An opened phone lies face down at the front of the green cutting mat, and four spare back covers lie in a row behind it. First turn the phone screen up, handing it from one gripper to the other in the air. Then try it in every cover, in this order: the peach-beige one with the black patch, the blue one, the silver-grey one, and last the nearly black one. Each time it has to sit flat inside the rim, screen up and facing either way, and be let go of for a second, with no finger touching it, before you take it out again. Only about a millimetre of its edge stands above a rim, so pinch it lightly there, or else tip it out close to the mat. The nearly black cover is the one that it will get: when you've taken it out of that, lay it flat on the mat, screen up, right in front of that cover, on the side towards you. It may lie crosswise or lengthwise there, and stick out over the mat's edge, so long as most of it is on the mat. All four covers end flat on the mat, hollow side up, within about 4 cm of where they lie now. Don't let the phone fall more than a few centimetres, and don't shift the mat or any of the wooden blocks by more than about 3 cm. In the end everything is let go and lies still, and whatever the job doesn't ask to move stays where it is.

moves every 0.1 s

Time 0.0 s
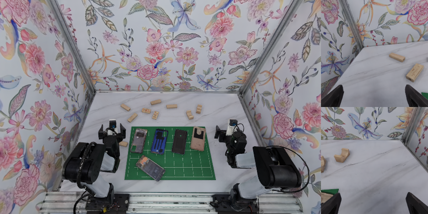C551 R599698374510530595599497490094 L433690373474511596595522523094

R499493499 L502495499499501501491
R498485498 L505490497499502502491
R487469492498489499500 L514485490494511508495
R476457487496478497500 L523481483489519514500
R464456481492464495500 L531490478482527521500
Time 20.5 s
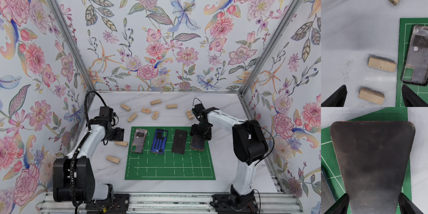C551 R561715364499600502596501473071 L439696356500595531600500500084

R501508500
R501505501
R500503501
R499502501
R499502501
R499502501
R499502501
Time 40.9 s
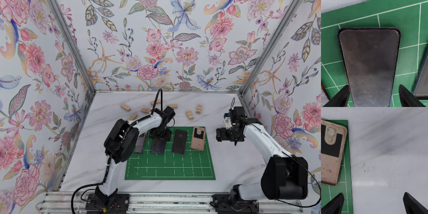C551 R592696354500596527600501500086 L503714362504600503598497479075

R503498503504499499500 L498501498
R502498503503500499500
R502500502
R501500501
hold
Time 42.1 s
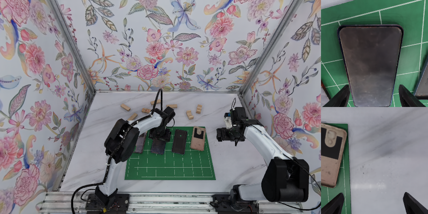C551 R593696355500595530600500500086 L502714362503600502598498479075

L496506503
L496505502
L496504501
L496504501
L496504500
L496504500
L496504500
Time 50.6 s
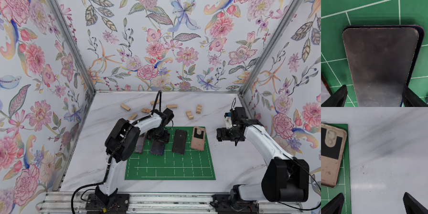C551 R593696355500595530600500500086 L498717361497600500598503481082

L515480510506500491500
L515483509505500491500
L514486509504500492500
L514488508504500492500
L514490508503500492500
L515490508503500492500
L515489509504500492500
L515489509504500492500
L515489509504500492500
L515489509504500492500
L515489509504500492500
L515489509504500492500
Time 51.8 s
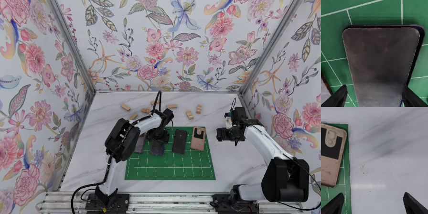C551 R593696355500595530600500500086 L498717360496600500598503481082

L514489509503500492500
L512489508503500493500
L510490507503500494500
L508491505503500496500
L503493503
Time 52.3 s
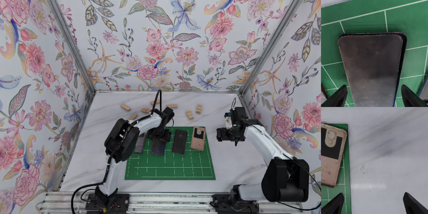C551 R593696355500595530600500500086 L501715362503600502598498481082

L500496502
L499498501
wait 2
L498501499
L498501499
L498501496498500501495
L498500492497499502495
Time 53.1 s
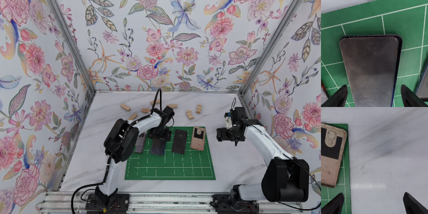C551 R593696355500595530600500500086 L502714363503600503598497481080

L497500490496498503494
L497500491497498502495
L499500493
L499501495
L499501495
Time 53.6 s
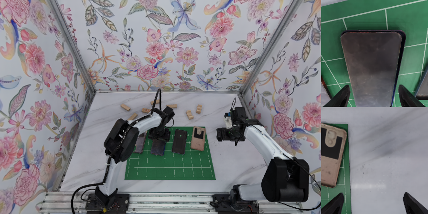C551 R593696355500595530600500500086 L501714361502600501598498482074

L499500495
L499501495
L499501496
L499501496
L498501497
L498502498
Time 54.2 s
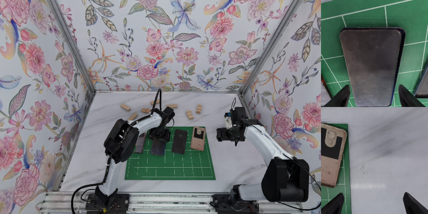C551 R593696355500595530600500500086 L501714361502600501598498483074

L499502498
L499502498
L499502498
L499502499
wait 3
L499503500
L499505500
L499504500
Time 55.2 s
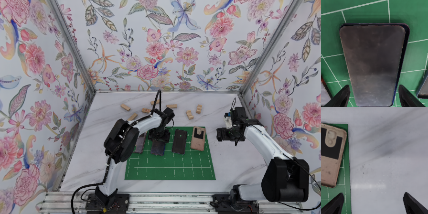C551 R593696355500595530600500500086 L501714360501600500598499483074

L500502502
L501501503
L501501503
L501501504
L501501503
L501501503
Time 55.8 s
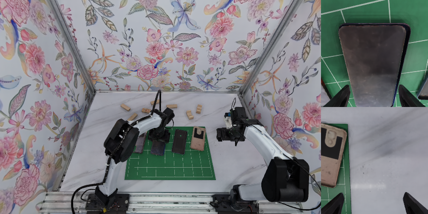C551 R593696355500595530600500500086 L501715360501600500598499483074

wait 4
L499504499499499501500
L499506498498499502500
L498509498497499502500
L498512497497499503500
L497515497496499503500
L497516497496499503500
L497515497496498503500
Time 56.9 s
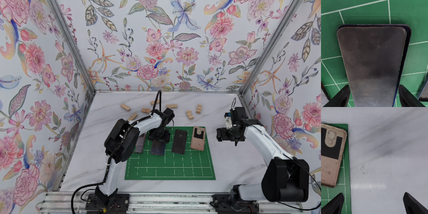C551 R593696355500595530600500500086 L501716360501600500598499483074

L498513497496499503500
L498511497497499502500
L498511498497499502500
L498510498497499502500
L498509498497499502500
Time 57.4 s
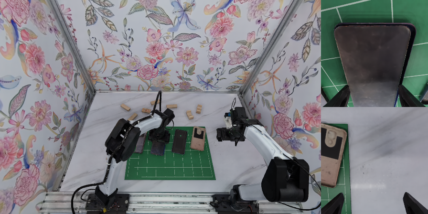C551 R593696355500595530600500500086 L501717360500600499599500483074

L499507498
L499507498
L499507498
L499507498
L498507498499500501495
L498507499499500501495
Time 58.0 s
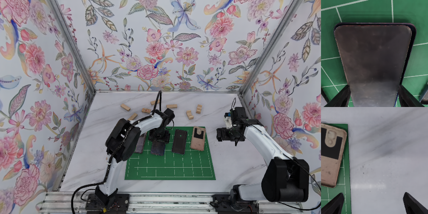C551 R593696355500595530600500500086 L501717360500600498599500483072

L498507498499500501494
L498507498499500501494
L498507498499500501495
L498507498499500501495
L498507498499500501507
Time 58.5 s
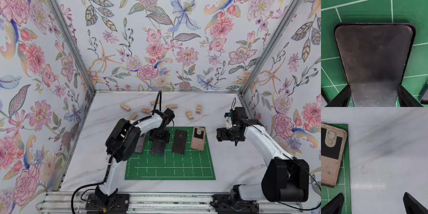C551 R593696355500595530600500500086 L501717360500600498599499483071

L498507498
L498507498
L498507498
L498507498
L498507498
L498507498
L498507498
L501494501502500499500
L503482504505500497500
L504473505507500495500
L504464507509500494500
L505459508510500493500
L506454509511500492500
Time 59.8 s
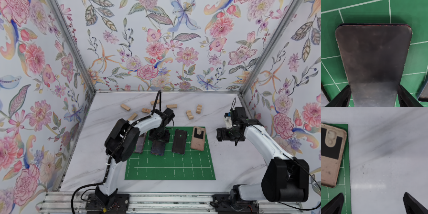C551 R593696355500595530600500500086 L501715360502600500599498483071

L499455510511499492500
L492458510511499493500
L474461511511499494500
L457462515511498494500
L442470515510498496500
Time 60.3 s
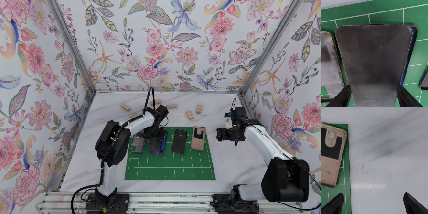C551 R593696355500595530600500500086 L492709361505600504599496487071

L436477514509499497500
L450493508505502500500
L466506504501504501500
L485508503500505501500
L496509502500505501500
